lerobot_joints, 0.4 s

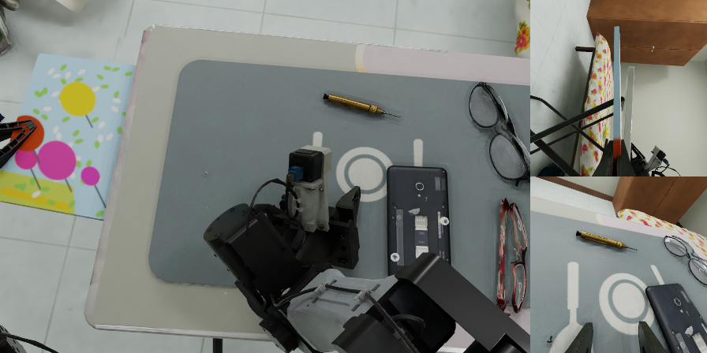R joints 58 114 44 14 60 29, 313 -35 23, 88 -22 -41, -7 -93 35, 41. L joints 51 137 50 2 87 -10, 316 382 -22, 78 -62 -6, 9 2 100, 5. Camera -1 -23 860, 35 9 -93, 25 -97 0
{"right_j1.pos": 58.3, "right_j2.pos": 114.1, "right_j3.pos": 44.2, "right_j4.pos": 13.6, "right_j5.pos": 60.0, "right_j6.pos": 29.2, "right_grip.pos": 44, "left_j1.pos": 51.0, "left_j2.pos": 136.8, "left_j3.pos": 50.0, "left_j4.pos": 2.4, "left_j5.pos": 86.5, "left_j6.pos": -9.9, "left_grip.pos": 5}

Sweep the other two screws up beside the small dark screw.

{"right_j1.pos": 59.9, "right_j2.pos": 120.7, "right_j3.pos": 55.9, "right_j4.pos": 5.1, "right_j5.pos": 59.3, "right_j6.pos": 32.7, "right_grip.pos": 45, "left_j1.pos": 51.0, "left_j2.pos": 136.6, "left_j3.pos": 49.9, "left_j4.pos": 2.2, "left_j5.pos": 87.8, "left_j6.pos": -10.0, "left_grip.pos": 0}
